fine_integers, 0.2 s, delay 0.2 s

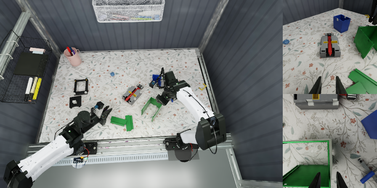R 248 -182 116, 18 33 -93, 77 -63 -7, 25. L 196 119 132, 68 -64 -35, -69 -72 -1, 22. Camera -146 -48 965, 46 -3 -89, -5 -100 0
24798,-18167,11556,-26096,-12158,-4531,2513,19567,11934,13225,21209,-8519,14747,2183

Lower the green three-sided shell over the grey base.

25077,-18111,12117,-25577,-12490,-6353,2488,19562,11936,13204,21225,-8505,14758,2180
